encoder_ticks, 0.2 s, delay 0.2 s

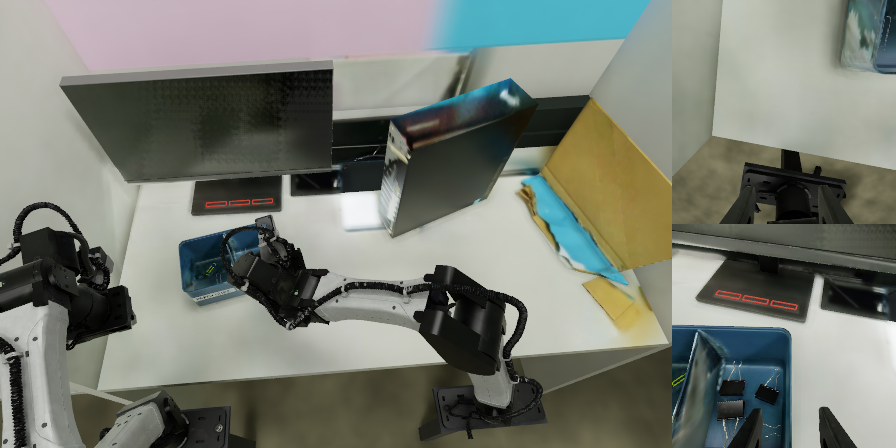R joints 66 113 81 -14 44 33, 314 97 137, 84 17 -52, 21 -98 3, 36. L joints 19 63 66 -86 2 7, 166 363 187, 14 2 -99, 21 -98 1, 40. Camera -86 -10 889, 51 -3 -86, -8 -100 -1
2794,3339,2974,1892,2548,2429,36,2264,2760,2803,1074,2067,2123,40

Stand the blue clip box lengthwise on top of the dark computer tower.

2794,3338,2980,1898,2556,2425,35,2266,2743,2804,1080,2055,2133,40
